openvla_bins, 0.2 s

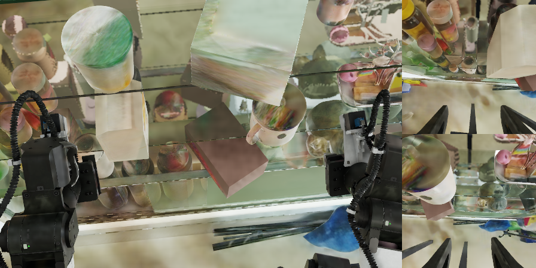R 262 42 940, -9 -35 93, 99 -14 4, 47. L -227 54 863, -12 -31 94, 99 -14 8, 61. Camera 1278, 0 -37 -93

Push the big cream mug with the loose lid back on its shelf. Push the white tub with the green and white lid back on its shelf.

122 131 138 144 122 124 124 143 117 120 146 124 129 163
